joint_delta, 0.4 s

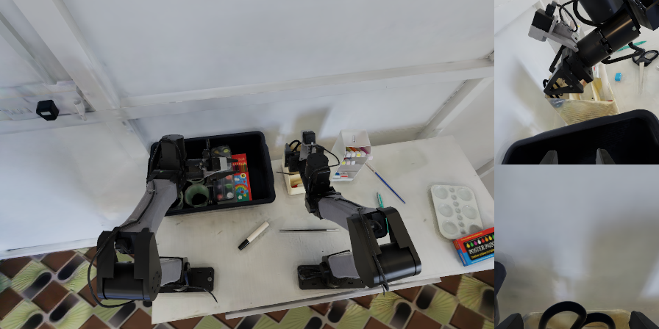R joints 12 81 26 41 7 1, 397 -157 152, 96 9 -26, 10 -100 0, 77. L joints -3 77 45 -8 73 63, 287 57 214, 17 -96 -21, -92 -8 -39, 29. Camera -89 15 900, 49 0 -87, -2 -100 -2

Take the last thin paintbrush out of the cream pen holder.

R495361459379483442501 L500500500500500500501
